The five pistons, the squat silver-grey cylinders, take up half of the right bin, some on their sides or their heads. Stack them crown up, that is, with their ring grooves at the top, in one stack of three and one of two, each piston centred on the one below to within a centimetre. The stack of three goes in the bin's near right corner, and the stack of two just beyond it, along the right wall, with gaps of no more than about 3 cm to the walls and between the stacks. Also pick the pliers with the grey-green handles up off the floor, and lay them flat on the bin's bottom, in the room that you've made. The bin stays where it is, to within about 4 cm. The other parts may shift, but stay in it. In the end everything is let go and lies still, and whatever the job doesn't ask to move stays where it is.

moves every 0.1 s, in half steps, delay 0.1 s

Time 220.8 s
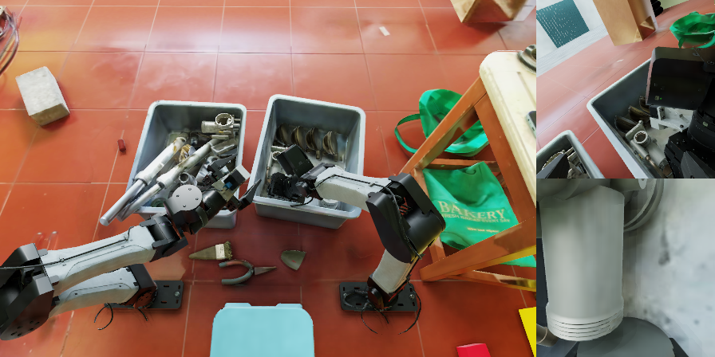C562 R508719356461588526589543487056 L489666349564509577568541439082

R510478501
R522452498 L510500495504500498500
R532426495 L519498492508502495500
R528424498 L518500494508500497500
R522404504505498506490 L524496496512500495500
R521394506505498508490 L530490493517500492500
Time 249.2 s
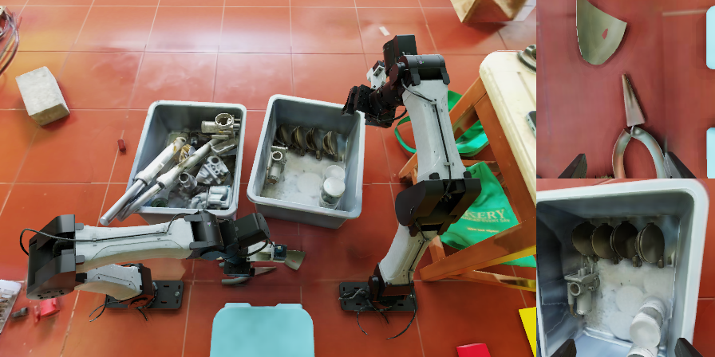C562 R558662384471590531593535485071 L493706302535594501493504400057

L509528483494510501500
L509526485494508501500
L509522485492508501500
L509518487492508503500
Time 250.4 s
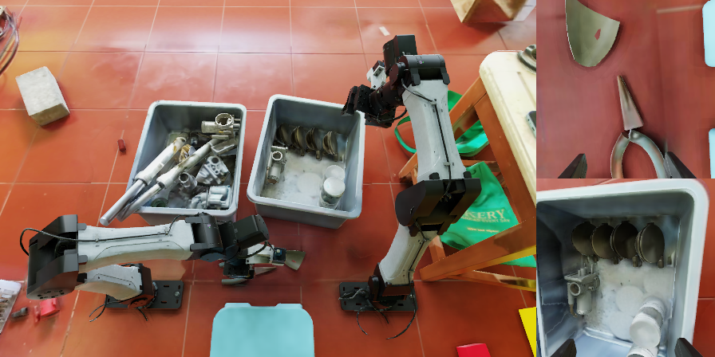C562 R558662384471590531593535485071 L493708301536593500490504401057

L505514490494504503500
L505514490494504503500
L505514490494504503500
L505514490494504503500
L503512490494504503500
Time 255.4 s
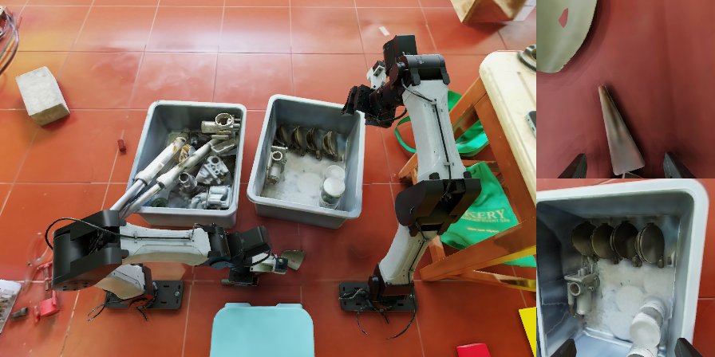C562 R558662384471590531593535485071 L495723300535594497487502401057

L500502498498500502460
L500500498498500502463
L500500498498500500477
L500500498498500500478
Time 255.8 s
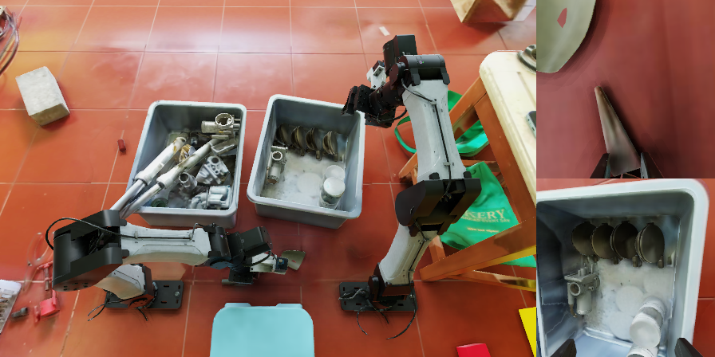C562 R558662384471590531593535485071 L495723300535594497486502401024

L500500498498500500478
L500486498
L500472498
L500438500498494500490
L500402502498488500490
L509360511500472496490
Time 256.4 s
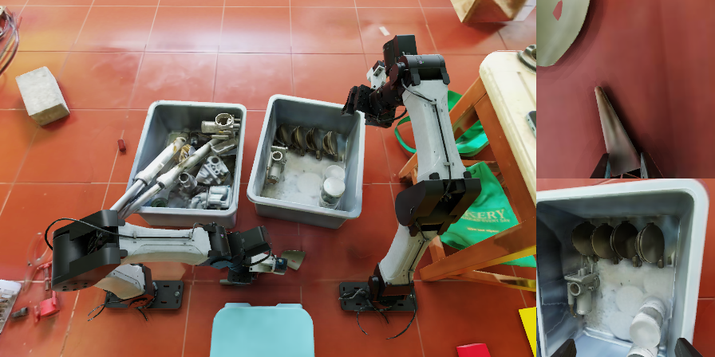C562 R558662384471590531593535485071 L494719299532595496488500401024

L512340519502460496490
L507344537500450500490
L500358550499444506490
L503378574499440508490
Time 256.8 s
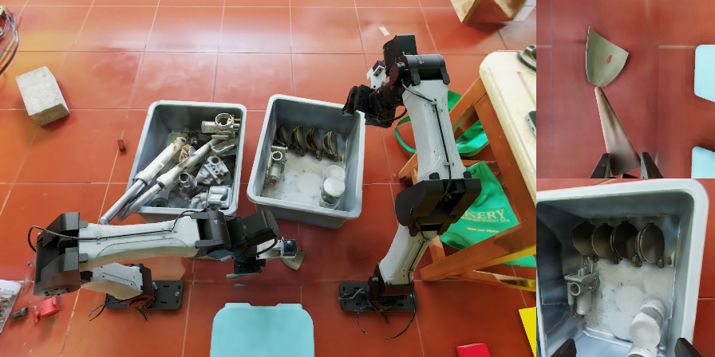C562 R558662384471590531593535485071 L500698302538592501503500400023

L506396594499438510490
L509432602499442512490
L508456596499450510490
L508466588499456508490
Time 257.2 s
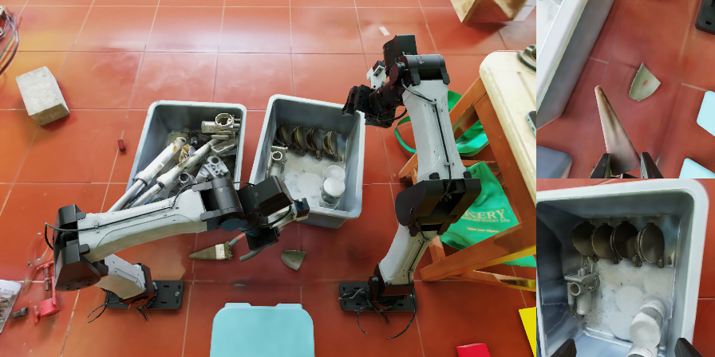C562 R558662384471590531593535485071 L506681316535593511532499405023

L501472562501468506490
L510474567502468504490
L515478573504466502490
L524478590504462502490
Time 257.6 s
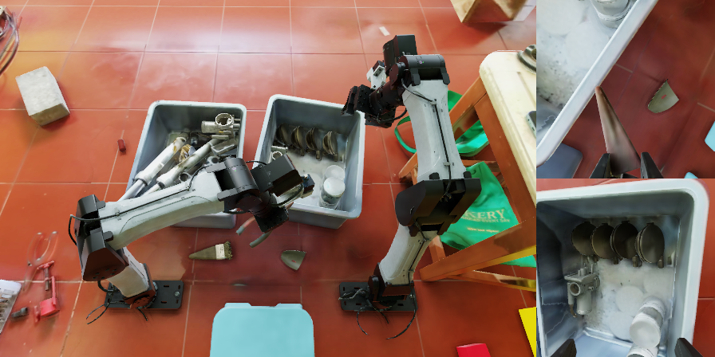C562 R558662384471590531593535485071 L509680325531594514545498411023

L515482575504468502490
L513484575504468502490
L513486577504466502490
L522486590506462499490
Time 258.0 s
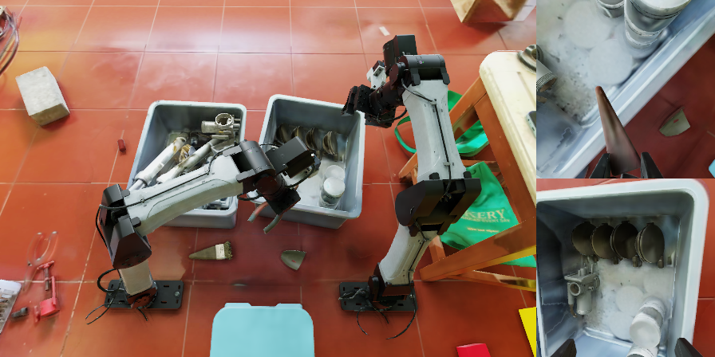C562 R558662384471590531593535485071 L514680336528594517557498418023

L513488575506468499490
L509496574504468502490
L511498575504466502490
L520500591504462502490
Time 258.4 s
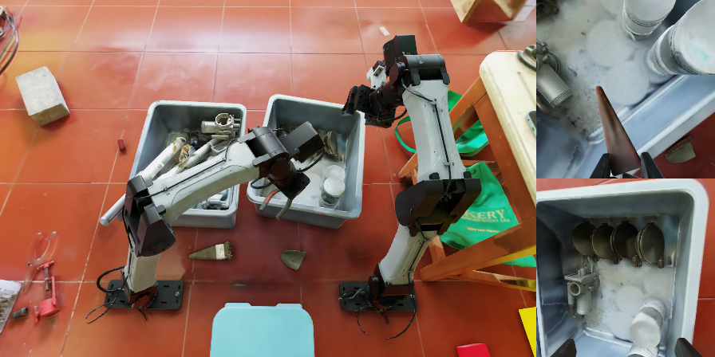C562 R558662384471590531593535485071 L519681347526594521568498427023

L511502573504468502490
L504514570504468504490
L500522566504466504490
L511528577504460504490
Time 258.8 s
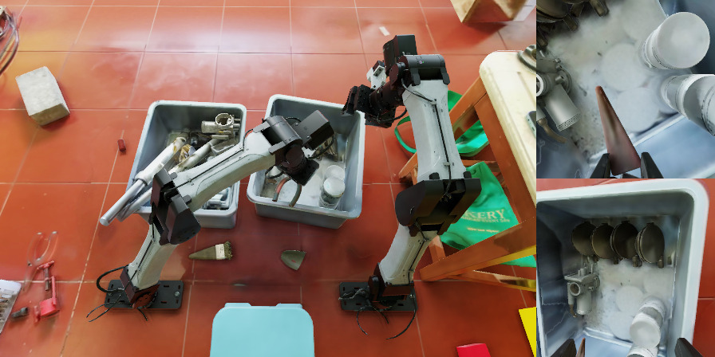C562 R558662384471590531593535485071 L524685356523594524577498437023

L504522566504466504490
L495538553504466504490
L483550538503464506490
L489562539504460504490
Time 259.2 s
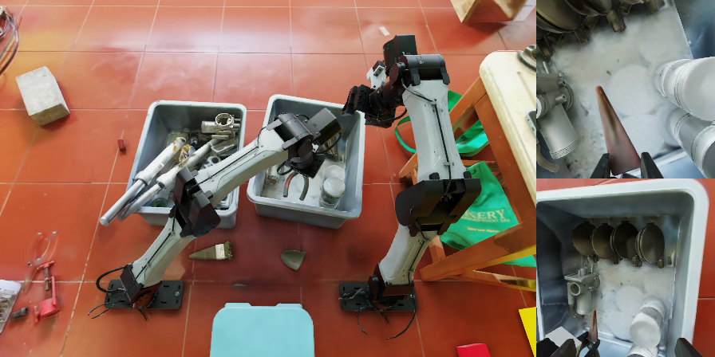C562 R558662384471590531593535485071 L527693363517595526586499448023

L495542539508468499490
L495554535508468499490
L495554529508468499490
L495552529510468499490
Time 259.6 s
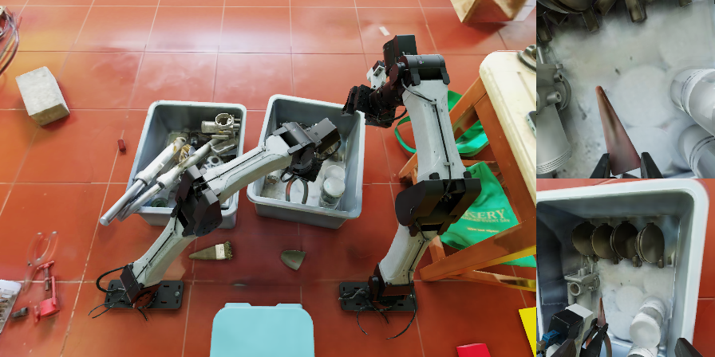C562 R558662384471590531593535485071 L526704364512596527592500460023

L498540526512470497490
L500528524512476497490
L500522522510482497490
L498518522510486499490
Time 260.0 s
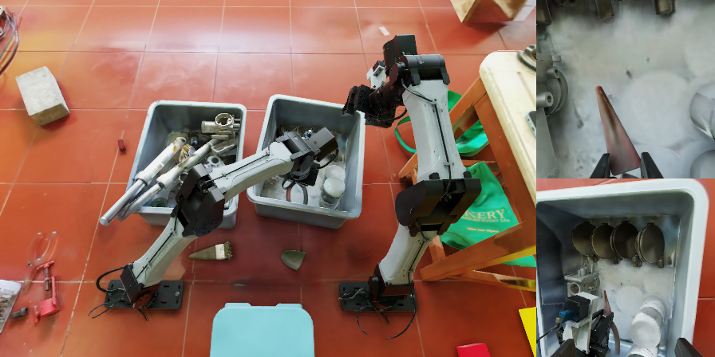C562 R558662384471590531593535485071 L526711366510595529595499470023

L498518520510488501490
L496518518508488501490
L495518516508490503490
L493518515508490503490
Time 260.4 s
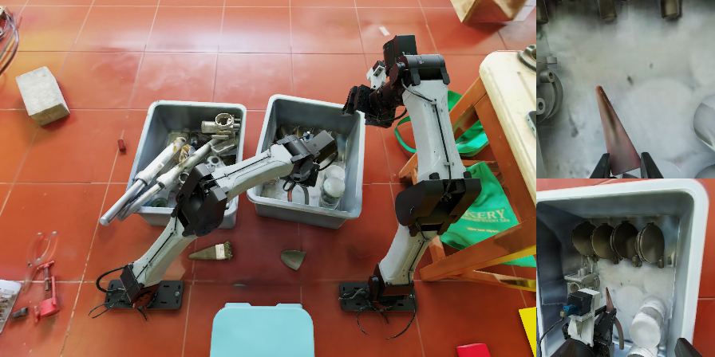C562 R558662384471590531593535485071 L526714366511595530596498473023

L493518515506492503490
L493514513506492503490
L495508514506494503490
L493504513506494503490
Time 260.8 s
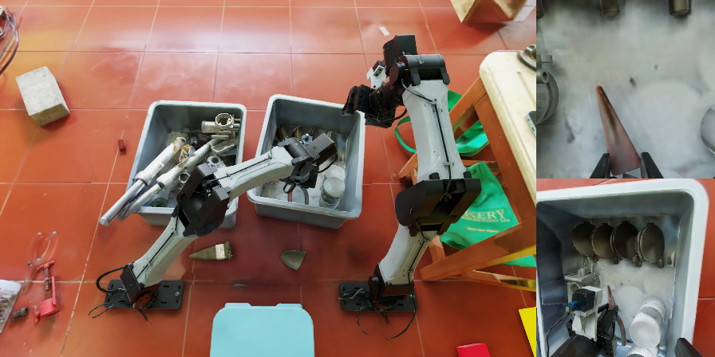C562 R558662384471590531593535485071 L526716367510595530597498475023

L493502513506494503490
L493500513506494503490
L491500513506494503490
L491500511507496505490
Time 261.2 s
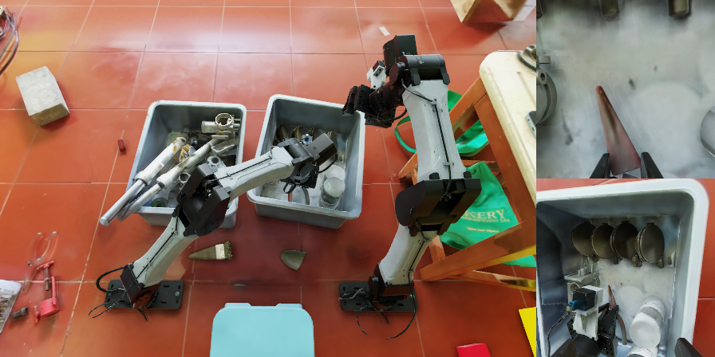C562 R558662384471590531593535485071 L527716367510595530597497475023

L491500511507496505490
L491500511507496505490
L491500511507496505490
L491500511507496505490
L491500511507496505490
L491500511507496505490
L493500511506496503490
L495500507
L496498504
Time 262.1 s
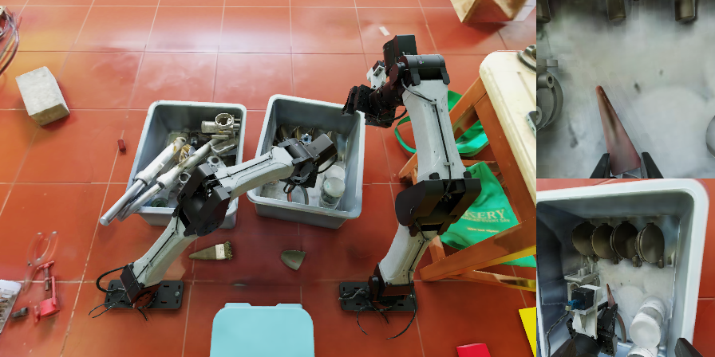C562 R558662384471590531593535485071 L526717368508594533597500476023

hold
hold
L500496502
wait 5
L500502500
L502506500
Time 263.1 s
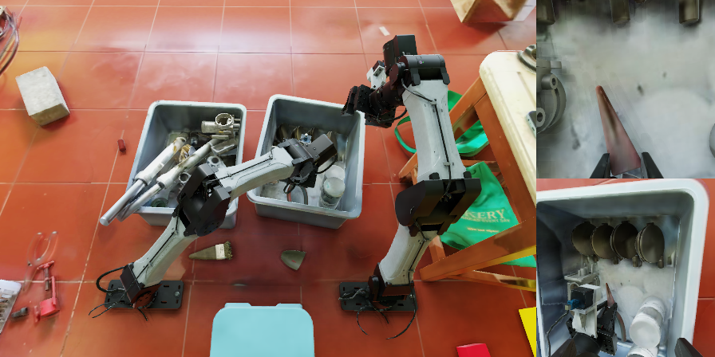C562 R558662384471590531593535485071 L526717368508594534597500477023

L502514500
L502516500
L502520500
L502520500
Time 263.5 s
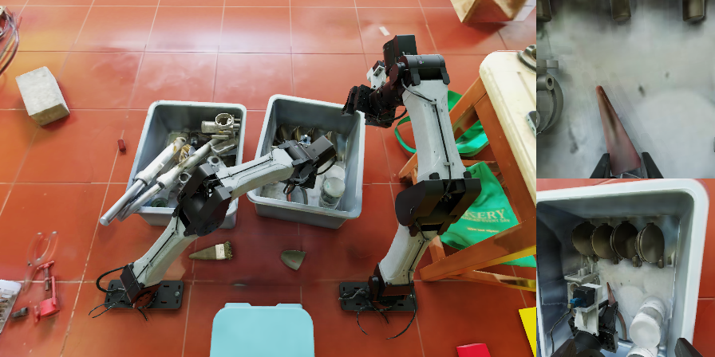C562 R558662384471590531593535485071 L525719368508594533597500477023

L504518502
L504520502
L504520500
L502518500
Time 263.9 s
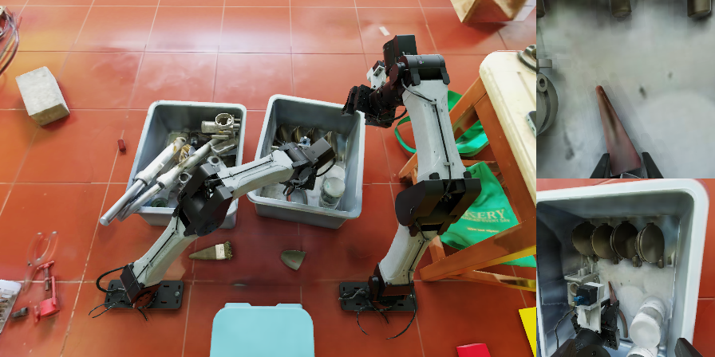C562 R558662384471590531593535485071 L526721368508594534597500477023

L500512500
L502508500
L502506498
L500508498
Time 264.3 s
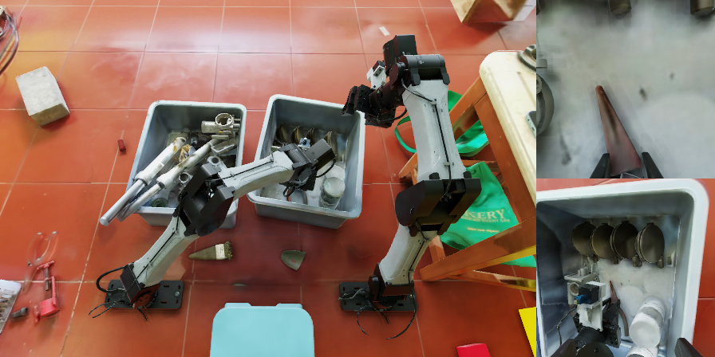C562 R558662384471590531593535485071 L526722368508594534597500477023

L500508498
L500508498
L500506498
L500506498
L500506498
L500506498
L500504498
L500504498
L500504498
L500504498
L500504498
L500504498
L500504498
L500504498
L500504498
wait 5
L500504500498500500522
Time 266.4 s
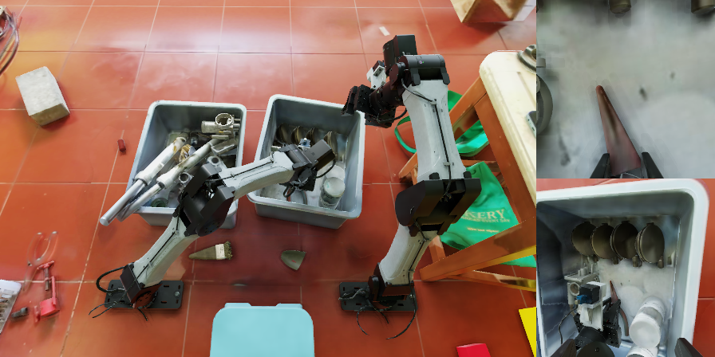C562 R558662384471590531593535485071 L526722368508594534597500477023

L500504500498500500522
L500504500498500500519
hold
hold
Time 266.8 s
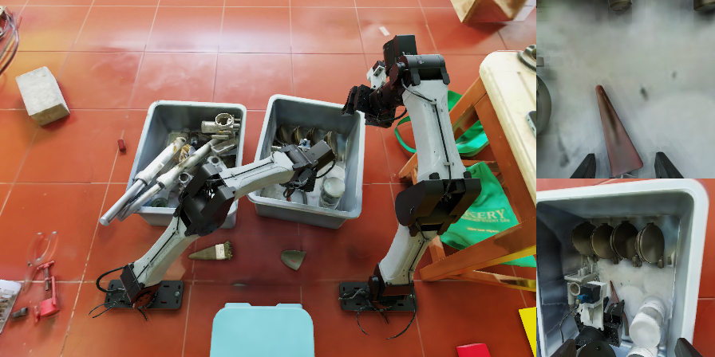C562 R558662384471590531593535485071 L526723368508594534597500477044

hold
L500488500
L500476500
L500448498
L498422498
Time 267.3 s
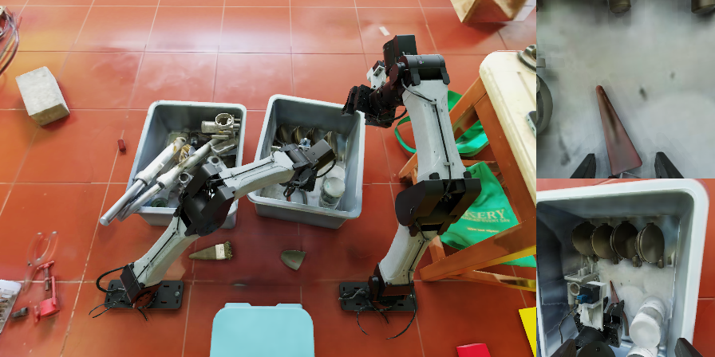C562 R558662384471590531593535485071 L526721369508594534597500477044

L478394498500500500536
L453378494498500502536
L423366491496500504519
L405340494
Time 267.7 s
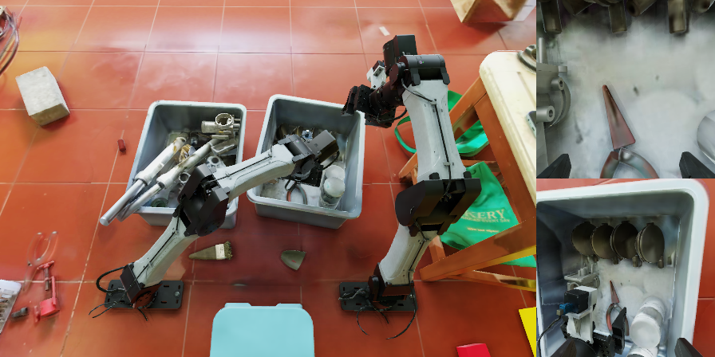C562 R558662384471590531593535485071 L523710367506595532597502477080

L426360503
L420360503503502494500
L413372498502504496500
L397370493
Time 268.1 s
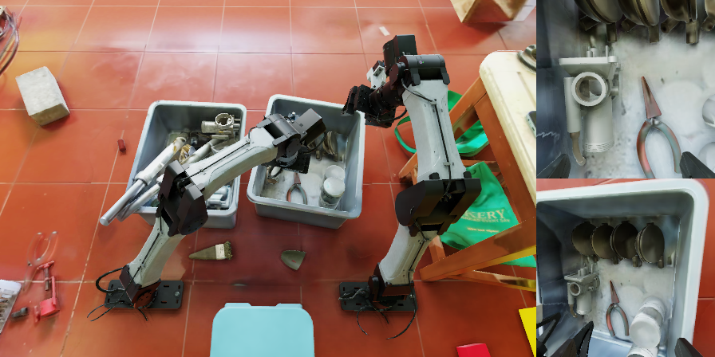C562 R558662384471590531593535485071 L513692369506594533598501478080

L385358494
L415388491
L443422489502506498500
L465456485500508500500
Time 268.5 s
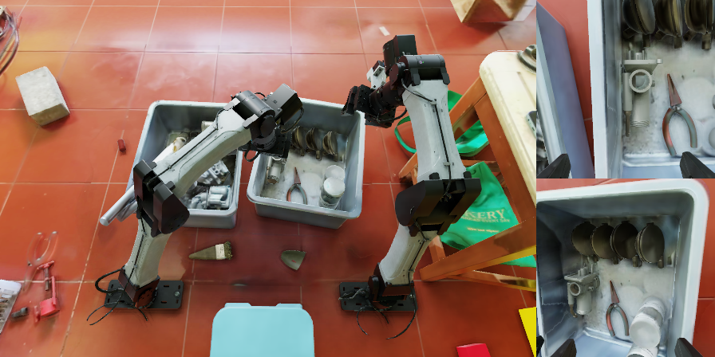C562 R558662384471590531593535485071 L499677371507594534598500480080

L471470485500506500500
L471468487
L467466489
L465460493503502494500
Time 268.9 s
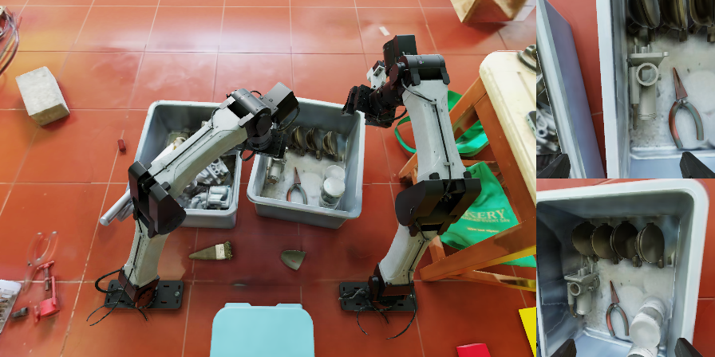C562 R558662384471590531593535485071 L497678369505595532597502478080

L470460497503502494500
L480462498505502493500
L486466495505504493500
L489468493503504494500
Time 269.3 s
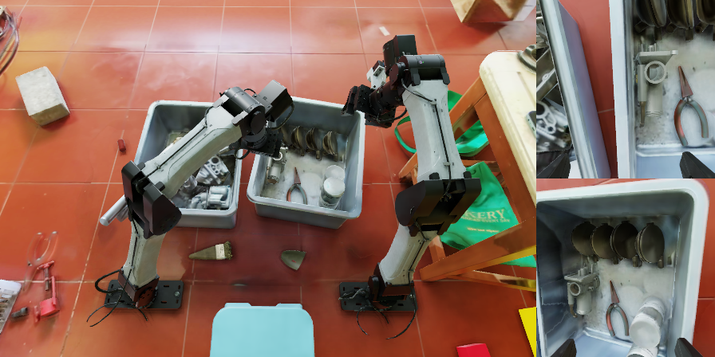C562 R558662384471590531593535485071 L495677370505595532597502478080

L489466493505502493500
L490464495505502493500
L490466495505502493500
L490464495505502493500
L490464495505502493500
L490466495505502493500
L490464495505502493500
L490464495505502493500
L490464495505502493500
L490466495505502493500
L490466495505502493500
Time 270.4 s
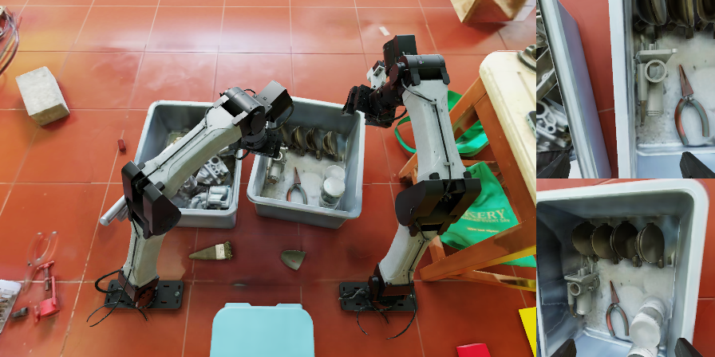C562 R558662384471590531593535485071 L495677369505595532597502477080

L490468497505502493500
L492476497
L492482499
L492484499
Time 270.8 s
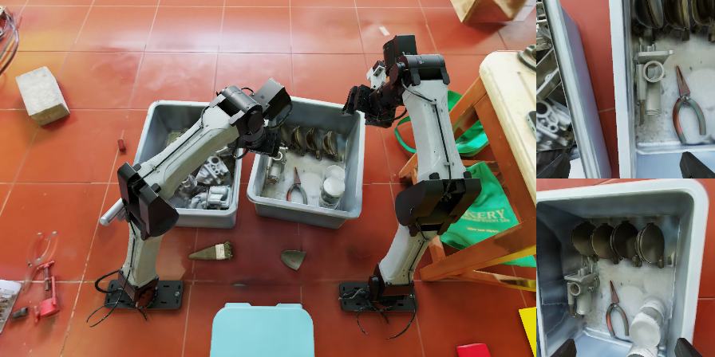C562 R558662384471590531593535485071 L495675369506594533597501477080

L492484499
L492482499
L492482499
L492480499
L494480499
L494480501
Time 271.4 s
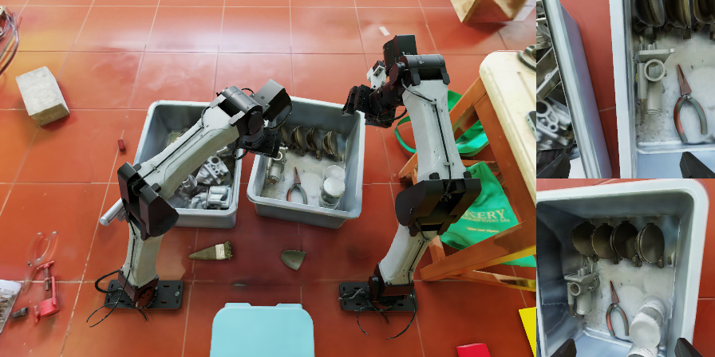C562 R558662384471590531593535485071 L495675369506594532597502477080

L494480501
L494480501
L494480501
L494480501
L494482501
L496486500
L498496500
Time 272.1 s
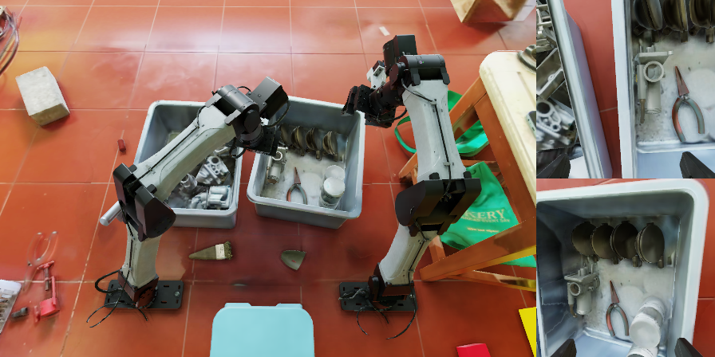C562 R558662384471590531593535485071 L494672369508594534597500477080

hold
hold
hold
hold
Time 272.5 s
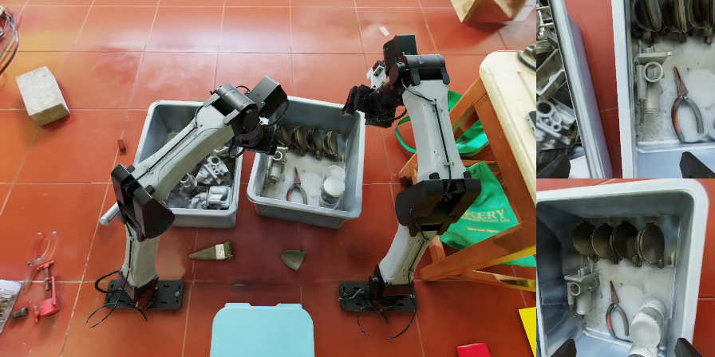C562 R558662384471590531593535485071 L494672369508594534597500476080

done
